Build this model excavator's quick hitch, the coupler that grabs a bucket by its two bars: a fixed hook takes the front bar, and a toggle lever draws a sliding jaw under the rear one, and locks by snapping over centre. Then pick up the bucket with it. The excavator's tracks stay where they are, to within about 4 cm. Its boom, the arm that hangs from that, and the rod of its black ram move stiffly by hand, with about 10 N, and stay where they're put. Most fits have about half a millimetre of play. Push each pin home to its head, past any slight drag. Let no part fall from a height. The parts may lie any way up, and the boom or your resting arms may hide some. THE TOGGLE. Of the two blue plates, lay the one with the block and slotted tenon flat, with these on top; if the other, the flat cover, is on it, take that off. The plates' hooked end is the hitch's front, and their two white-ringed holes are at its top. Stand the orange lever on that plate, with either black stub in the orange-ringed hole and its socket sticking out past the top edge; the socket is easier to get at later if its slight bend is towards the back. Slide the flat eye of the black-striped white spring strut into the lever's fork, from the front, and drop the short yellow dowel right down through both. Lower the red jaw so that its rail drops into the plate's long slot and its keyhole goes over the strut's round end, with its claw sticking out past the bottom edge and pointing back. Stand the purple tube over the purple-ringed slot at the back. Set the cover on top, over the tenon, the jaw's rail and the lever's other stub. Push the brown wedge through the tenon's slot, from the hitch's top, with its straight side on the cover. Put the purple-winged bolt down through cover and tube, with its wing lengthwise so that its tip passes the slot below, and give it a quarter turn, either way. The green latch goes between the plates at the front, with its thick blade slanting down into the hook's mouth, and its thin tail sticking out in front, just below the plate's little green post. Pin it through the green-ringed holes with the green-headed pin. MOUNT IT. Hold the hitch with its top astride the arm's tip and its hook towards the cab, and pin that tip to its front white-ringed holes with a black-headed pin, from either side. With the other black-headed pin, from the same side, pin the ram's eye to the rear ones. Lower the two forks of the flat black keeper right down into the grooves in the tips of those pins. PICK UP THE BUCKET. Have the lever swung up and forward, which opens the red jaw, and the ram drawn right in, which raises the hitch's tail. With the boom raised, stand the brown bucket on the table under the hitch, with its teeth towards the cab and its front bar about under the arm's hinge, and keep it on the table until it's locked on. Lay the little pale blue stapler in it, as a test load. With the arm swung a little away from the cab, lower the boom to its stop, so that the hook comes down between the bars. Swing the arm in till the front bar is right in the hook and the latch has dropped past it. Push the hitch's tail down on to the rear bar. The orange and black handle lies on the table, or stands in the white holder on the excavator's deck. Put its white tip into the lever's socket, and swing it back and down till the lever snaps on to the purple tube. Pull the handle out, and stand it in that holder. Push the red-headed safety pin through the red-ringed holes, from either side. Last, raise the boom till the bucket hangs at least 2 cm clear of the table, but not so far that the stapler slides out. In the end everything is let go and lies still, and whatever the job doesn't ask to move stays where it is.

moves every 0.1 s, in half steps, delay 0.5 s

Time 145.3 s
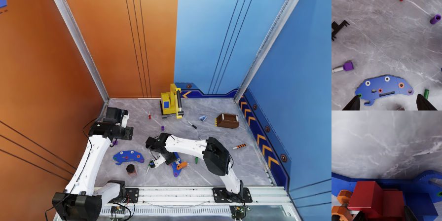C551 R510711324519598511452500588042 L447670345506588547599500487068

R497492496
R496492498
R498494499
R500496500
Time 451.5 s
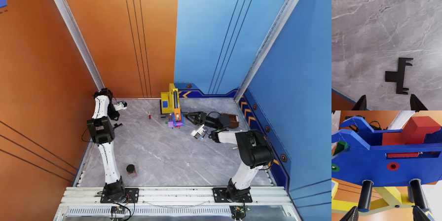C551 R532658369404484522505411454064 L408704396500600510563508423053

R494490486509494500500 L500536478484500497500
R492490485509494500500 L499534479484500497500
R494490486509494500500 L499524484488500497500
R494490486509494500500 L498508490
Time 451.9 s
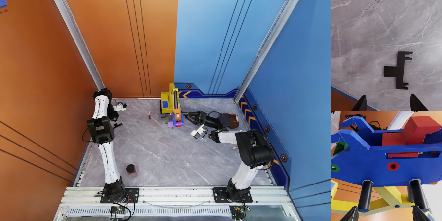C551 R532658369404484522505411454064 L407705395498600507562506421053

R494490486509494500500 L498494499
R494490486509494500500 L501490503
R494490486509494500500 L502490505
R494490486509494500500 L501496503
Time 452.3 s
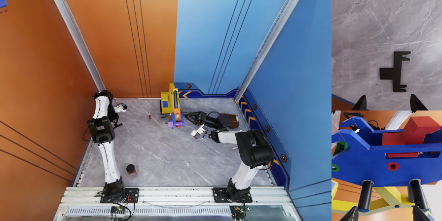C551 R532658369404484522505411454064 L407709393499600501561501421053

R494490486509494500500 L502496501
R494490486509494500500
R494490486509494500500
R494490486509494500500 L499510511506500501500
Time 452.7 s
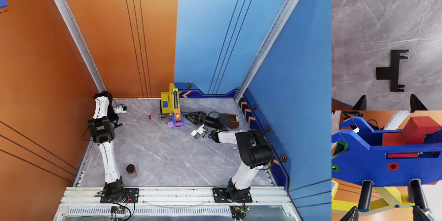C551 R532658369404484522505411454064 L406709392500600499562500421053

R494490486509494500500 L496520522510500503500
R494490486509494500500 L498538514508500502500
R494490486509494500500 L498546508506500501500
R494490486509494500500 L501544503
R494490486509494500500 L498528508506500501500
